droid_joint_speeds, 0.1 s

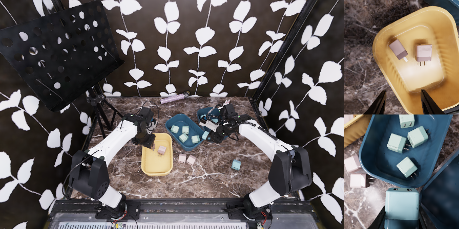R joints 17 92 71 -48 -19 -38, 330 -147 126, 22 42 -88, 85 -52 -3, 41. L joints -21 87 73 -65 1 -1, 282 187 124, 14 -8 -99, -36 -93 2, 51. Camera -129 59 867, 64 0 -77, 0 -100 1

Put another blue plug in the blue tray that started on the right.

[-0.17, 0.64, 0.62, 0.28, 0.40, 0.73, 1.00, -0.01, -0.02, -0.01, 0.03, -0.03, -0.06, 0.46]
